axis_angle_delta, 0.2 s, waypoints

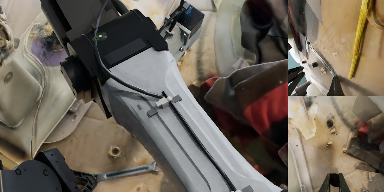R 340 60 40, 30 -6 -95, -28 -96 -3, 15. L 223 83 13, 61 -38 -70, -61 34 -72, 0. Camera 62 -56 808, 34 14 -93, 39 -92 0

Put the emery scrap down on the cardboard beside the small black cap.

right position: -0.2 -0.7 -2.9; rotation: -0.71 0.69 -0.15 3.2; gripper: 2.9
left position: 1.3 -1.0 2.5; rotation: -0.67 -0.72 0.15 4.7
